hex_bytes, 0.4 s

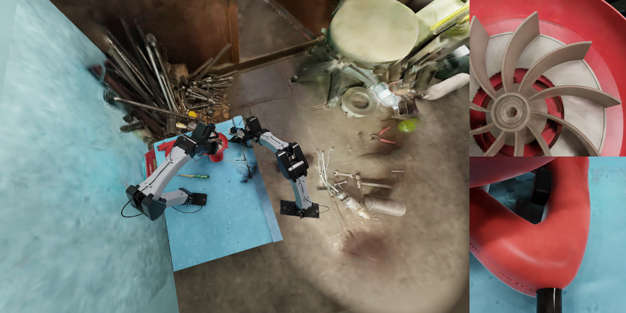R -75 851 320, -87 48 -5, 0 11 99, 12. L -165 726 234, 19 95 24, 96 -13 -26, 4. Camera 885, -7 97 24, 100 7 0

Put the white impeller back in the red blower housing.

800800800800800800FFF8277D17F080380480BDA0
